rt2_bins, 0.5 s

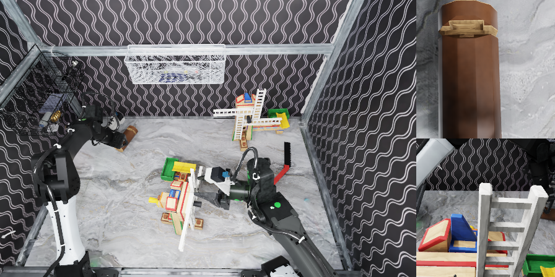R 210 -76 290, 20 96 -19, 98 -18 10, 46. L 548 310 69, 42 -22 -88, -38 -92 5, 66. Camera -101 -108 914, 62 1 -79, 1 -100 -1

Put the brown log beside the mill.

0 128 128 128 128 128 128 127 128 128 128 128 127 128 76
